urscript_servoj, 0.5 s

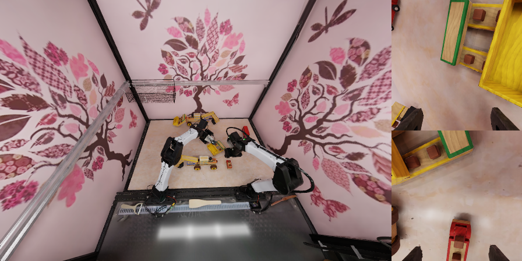R joints 21 80 56 -55 -2 15, 248 -203 93, 16 11 -98, 11 -99 -9, 63. L joints -35 126 103 -33 23 100, 411 -71 100, 19 -61 -77, -53 59 -61, 65. Camera -140 80 871, 64 -3 -77, -4 -100 0
servoj([0.3650, 1.4015, 0.9737, -0.9533, -0.0409, 0.2637]) # right
rq_move(80) # right
servoj([-0.6097, 2.1920, 1.8063, -0.5790, 0.4039, 1.7471]) # left
rq_move(77) # left

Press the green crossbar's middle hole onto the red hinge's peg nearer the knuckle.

servoj([0.2330, 1.3157, 0.6116, -0.1176, -0.1641, -0.1952]) # right
rq_move(78) # right
